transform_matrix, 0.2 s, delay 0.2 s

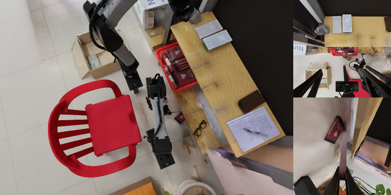R 176 -80 168, 61 -55 -56, 60 -14 79, 13. L 279 277 766, 47 -1 -88, 0 -100 1, 93. Camera -26 -98 1232, 8 19 -98, 93 -37 0
right matrix: 0.511 0.602 0.613 0.176 0.822 -0.135 -0.553 -0.080 -0.250 0.787 -0.564 0.168; gripper: 0.013
left matrix: 0.880 0.005 0.474 0.279 0.010 -1.000 -0.008 0.277 0.474 0.012 -0.880 0.766; gripper: 0.093

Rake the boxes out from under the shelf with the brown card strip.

right matrix: 0.502 0.577 0.644 0.181 0.836 -0.132 -0.533 -0.075 -0.222 0.806 -0.549 0.170; gripper: 0.000
left matrix: 0.880 0.004 0.475 0.279 0.010 -1.000 -0.009 0.277 0.475 0.012 -0.880 0.766
